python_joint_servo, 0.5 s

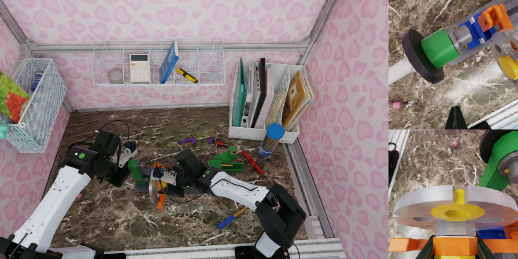R joints 45 94 59 -9 -32 -26, 238 64 138, 4 81 -59, 100 -7 -2, 42. L joints -21 79 80 -75 3 12, 259 195 207, 22 -15 -96, -56 -83 0, 0. Camera -88 -45 979, 57 -3 -82, -5 -100 0
right.servo_j([0.790, 1.642, 1.034, -0.159, -0.557, -0.456])
right.gripper.move(0.042)
left.servo_j([-0.369, 1.386, 1.405, -1.315, 0.052, 0.214])
left.gripper.move(0.000)

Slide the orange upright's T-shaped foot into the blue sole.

right.servo_j([0.791, 1.640, 1.041, -0.128, -0.551, -0.461])
right.gripper.move(0.000)
